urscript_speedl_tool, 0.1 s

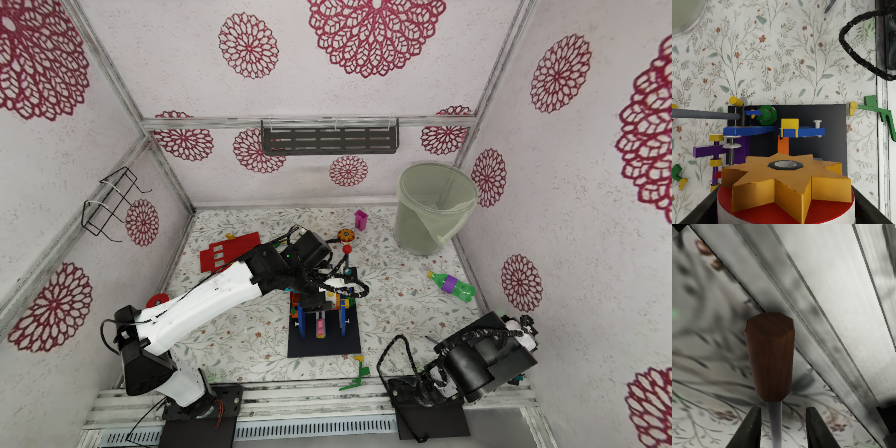R 389 866 212, -15 99 8, -54 -2 -84, 31. L -14 640 317, 48 86 17, 5 16 -99, 72. Camera 884, 0 76 65, 100 0 0

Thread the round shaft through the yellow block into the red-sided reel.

speedl(in_tool([-0.003, -0.004, 0.001, 0.00, 0.02, -0.01]), a=5) # right
rq_move(175) # right
speedl(in_tool([0.000, 0.000, 0.000, 0.00, 0.00, 0.00]), a=5) # left
rq_move(173) # left
